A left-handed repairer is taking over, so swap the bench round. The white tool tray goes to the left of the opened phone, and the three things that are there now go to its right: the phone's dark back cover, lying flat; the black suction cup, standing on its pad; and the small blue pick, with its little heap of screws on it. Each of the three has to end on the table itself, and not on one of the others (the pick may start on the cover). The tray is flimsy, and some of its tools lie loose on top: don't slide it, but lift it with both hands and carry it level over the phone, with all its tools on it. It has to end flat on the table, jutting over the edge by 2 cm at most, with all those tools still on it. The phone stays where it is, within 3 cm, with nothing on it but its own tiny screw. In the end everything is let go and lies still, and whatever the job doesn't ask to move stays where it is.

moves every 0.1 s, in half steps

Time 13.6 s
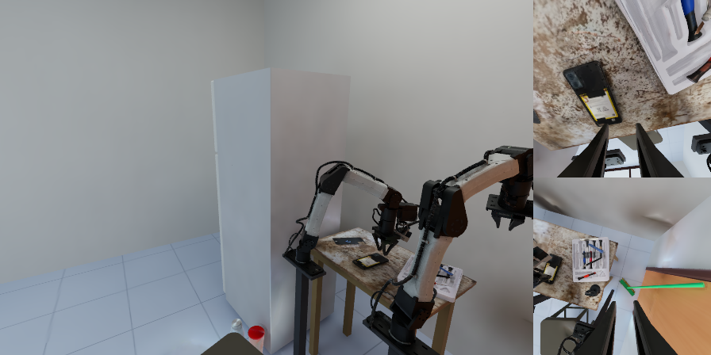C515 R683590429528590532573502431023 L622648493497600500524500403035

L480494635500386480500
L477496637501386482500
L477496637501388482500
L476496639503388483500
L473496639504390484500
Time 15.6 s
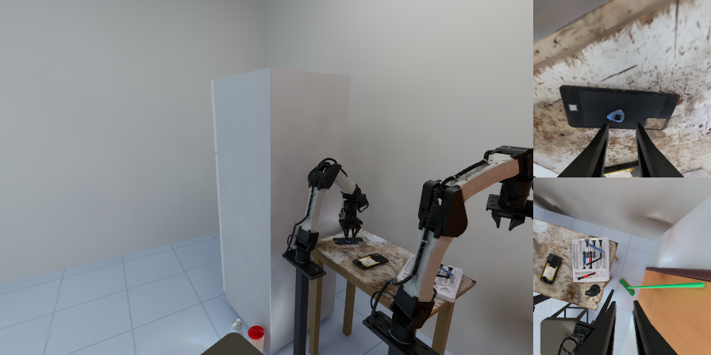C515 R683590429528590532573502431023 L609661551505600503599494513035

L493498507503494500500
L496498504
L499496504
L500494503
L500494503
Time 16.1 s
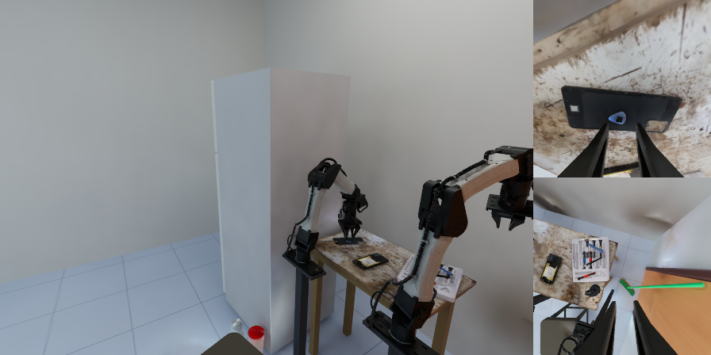C515 R683590429528590532573502431023 L609661552505600503599494515035

L500494503
L500494503
L500494503
L500494503
L500494503
L500494503
L496500501500502503500
L492506500499502504500
L490514499496502507500
L489520497494502509500
L487526493493504510500
L487532490492504511500
L487532490492504511500
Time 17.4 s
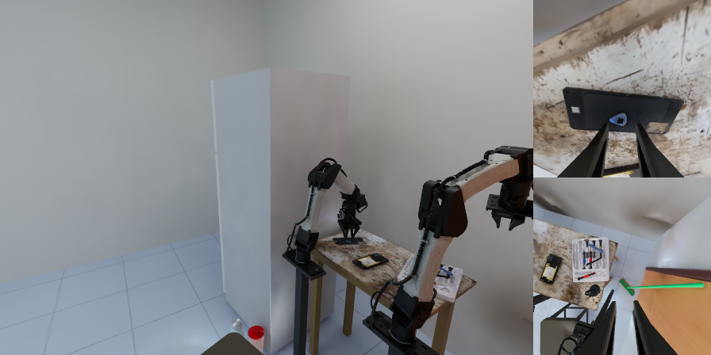C515 R683590429529590532573501431023 L608662552505600503599495516035

L489530492492504511500
L490524493493504510500
L490522493494504509500
L490520493494504509500
L490520493494504509500
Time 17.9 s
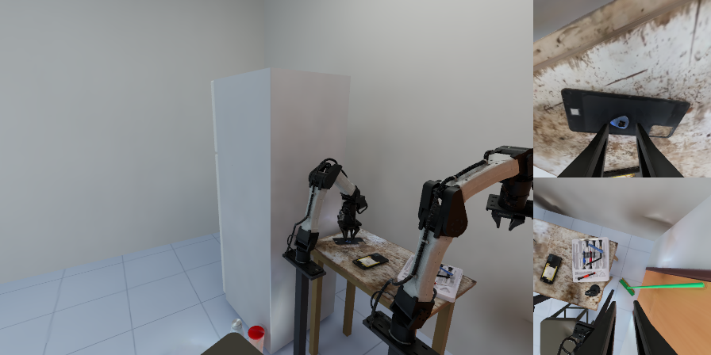C515 R683590429529590532573501431023 L608664552503600501599497515035

L491518494496504507500
L493510496497502506500
L496504496
L496502496
L496502496
L496502496
L497502497
L497502497
L497502497
L497502497
L497502497
L497502497
L497502497
L496502499499500501495
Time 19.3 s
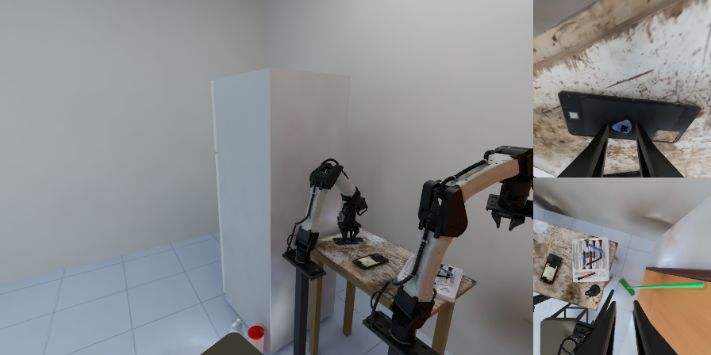C515 R683590429529590532573501431023 L607665551501600500599499515034

L496502499499500501495
L497502497499500501493
L499502499499500501493
L499502499499500501493
L499502499500500500493
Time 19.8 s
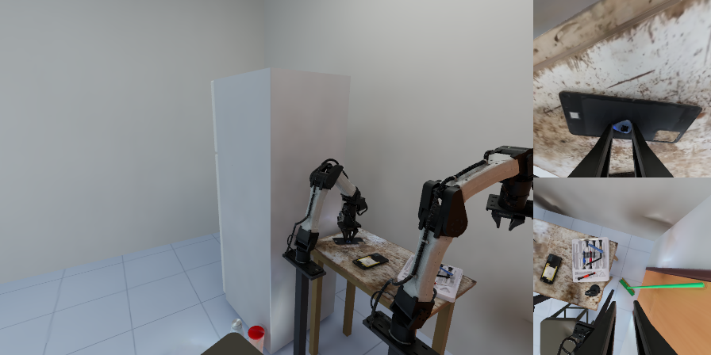C515 R683590429529590532573501431023 L607665551500600500599500515024

L500502497500500500493
L500502497500500500495
L499502499500500500495
L500494500500500497506
L503486503503500494500
L506480503504500493500
L507472504506500491500
L507468504507500490500
L510464504508500489500
L510464504508500489500
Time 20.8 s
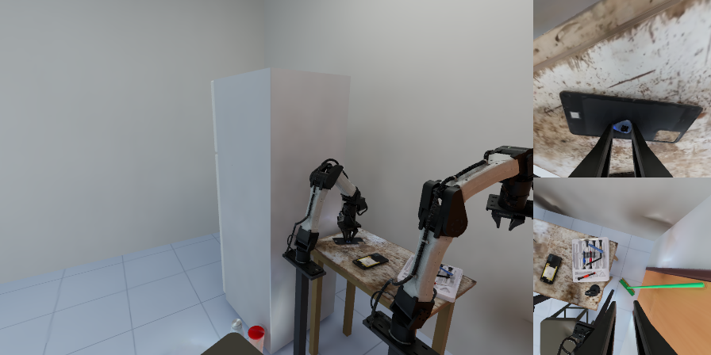C515 R683590429529590532573501431023 L607665551500600500599500515023

L510464507507500487500
L511464508507500487500
L513466507507500487500
L516466507507500487500
L516464507508500486500
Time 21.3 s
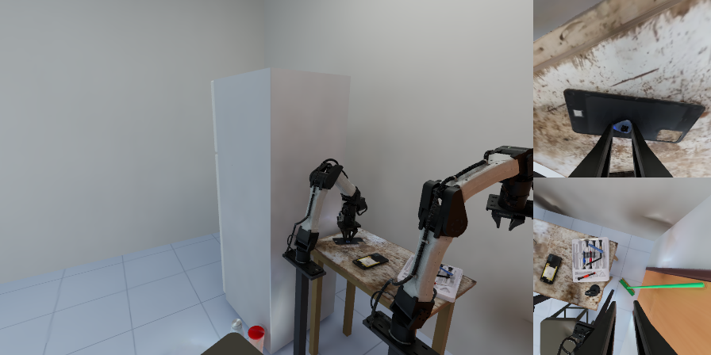C515 R683590429529590532573501431023 L606664551500600500599500515023

L516468507507500487500
L514476508506500489500
L511490506504500493500
L509498503
L509500503
L509500503
L507500504
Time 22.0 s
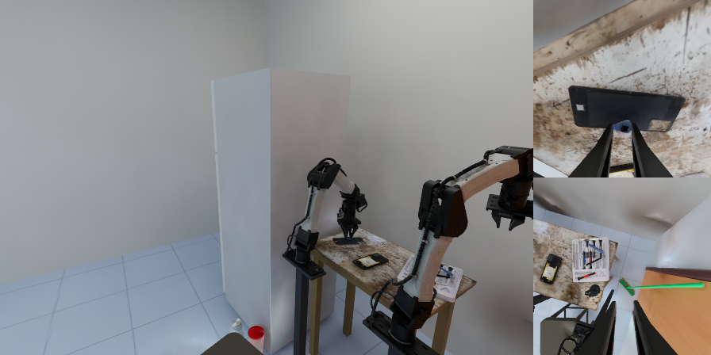C515 R683590429529590532573501431023 L607661552503600503599496514023

L506500503
L506500503
L504500501
L503498500
hold
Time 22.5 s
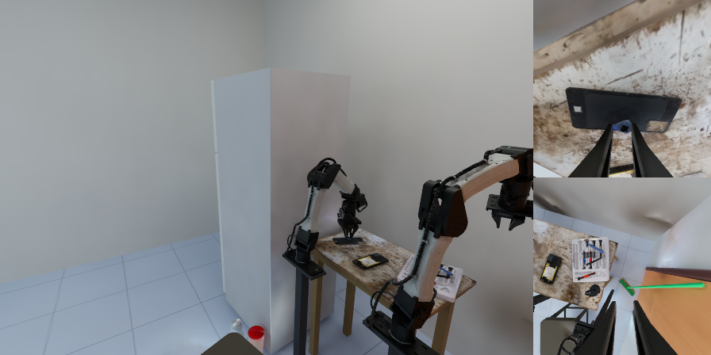C515 R683590429529590532573501431023 L608661552505600504599495514023

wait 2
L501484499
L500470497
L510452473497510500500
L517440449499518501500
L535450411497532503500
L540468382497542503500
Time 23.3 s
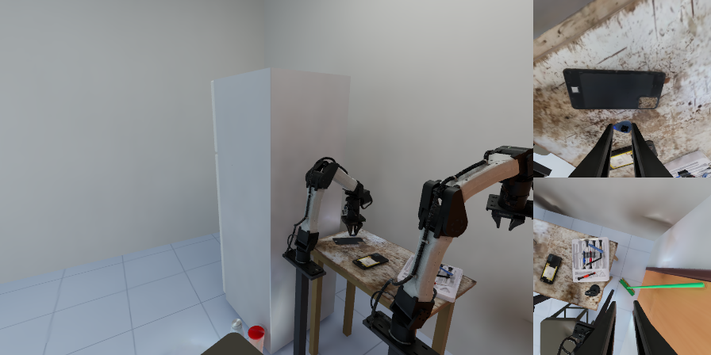C515 R683590429529590532573501431023 L612654543507600505600493503023

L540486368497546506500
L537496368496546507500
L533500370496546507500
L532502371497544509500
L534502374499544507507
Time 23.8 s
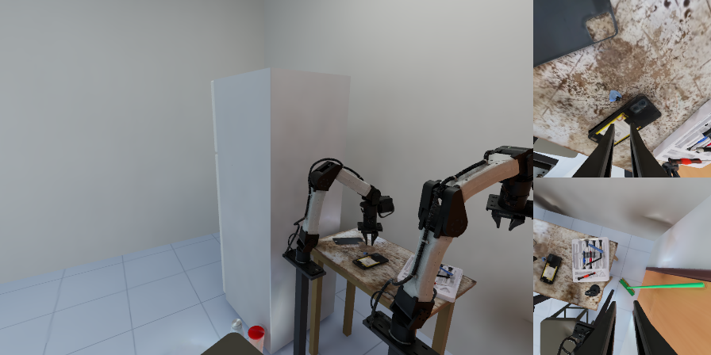C515 R683590429529590532573501431023 L621652515508600502594493468019

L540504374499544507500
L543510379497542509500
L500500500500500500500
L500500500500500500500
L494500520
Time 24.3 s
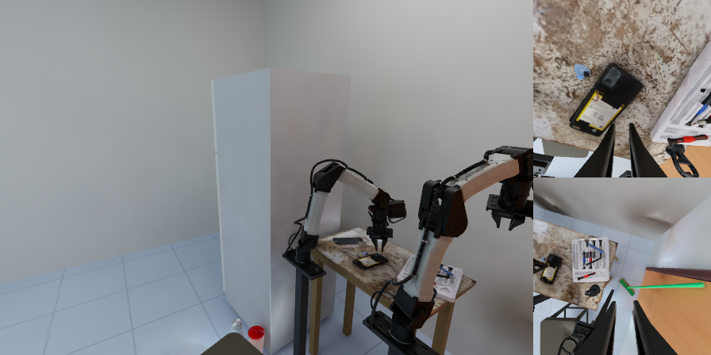C515 R683590429529590532573501431023 L626651502510600499588491454018

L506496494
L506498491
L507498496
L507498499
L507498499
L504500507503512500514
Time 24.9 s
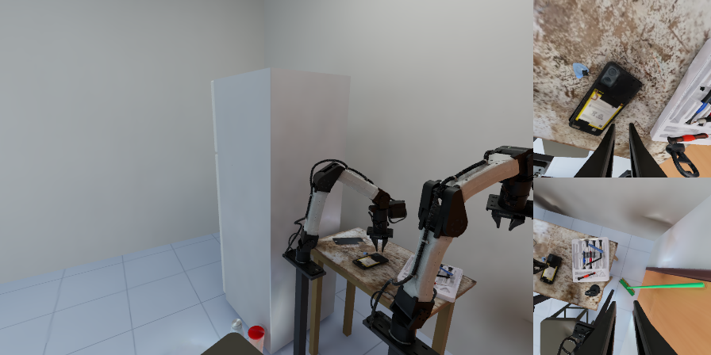C515 R683590429529590532573501431023 L626651501510599499588491453021

L503500517504522501500
L499504535509544503500
L496506550510562504492
L491510569513580504500
L485514581514594506504
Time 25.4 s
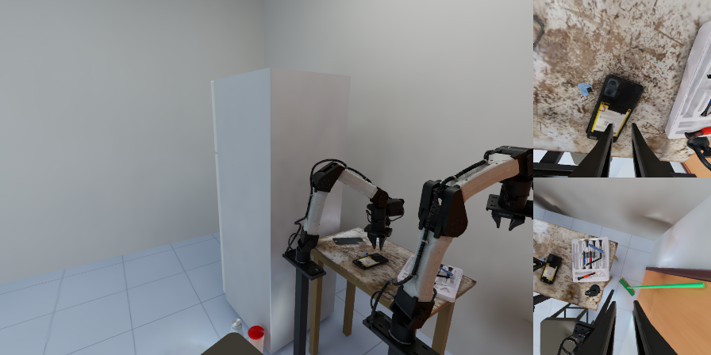C515 R683590429529590532573501431023 L625651506510599499573492432023

L482518578516604507511
L481524574516608510507
L482532558516594510500
L483540548513580510500
L482550535509552511500
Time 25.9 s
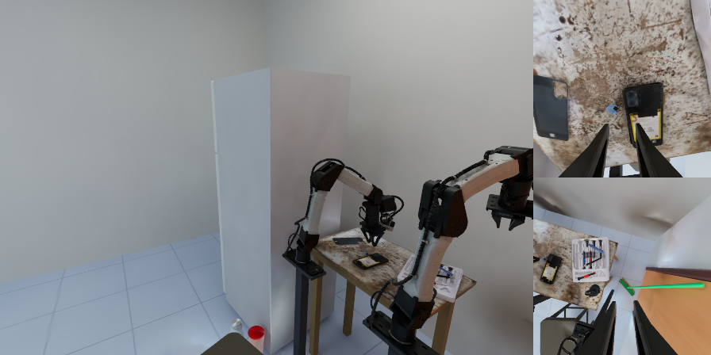C515 R683590429529590532573501431023 L623652517510599502523500403033

L485558530504532510500
L487558521503516508500
L489554517501508507500
L492542514501504504500
L493534513
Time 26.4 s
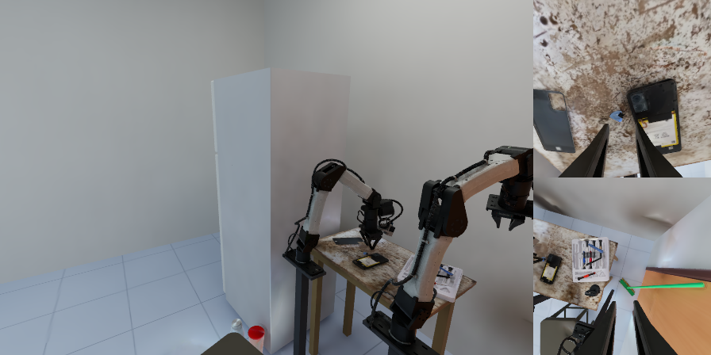C515 R683590429529590532573501431023 L622657519509600502512501401033

L493530513500500506500
L490528513501498507500
L489528511500498508500
L489526511500498508500
L487524510500498506500
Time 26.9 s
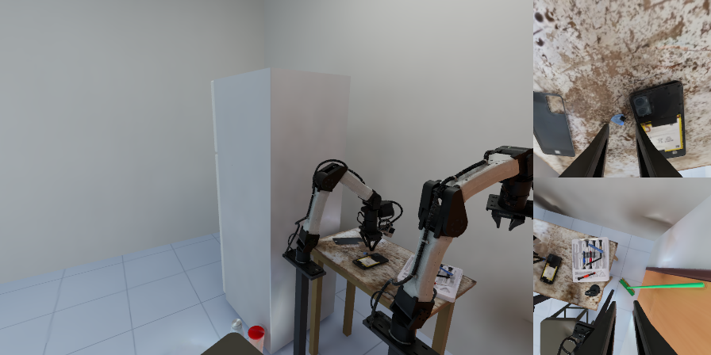C515 R683590429529590532573501431023 L622660520508600503513502401034

L490514507
L494506503
hold
hold
hold
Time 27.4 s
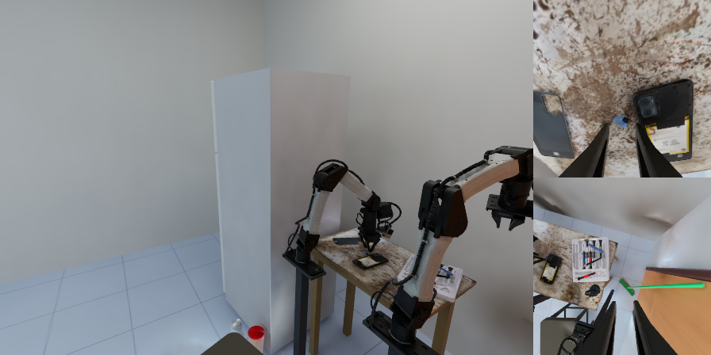C515 R683590429529590532573501431023 L621661520507600503513502401034

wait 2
L496504501500500503500
L493506504
L492510506499498504500
L489512506
L492510503
L494508500
L497504500
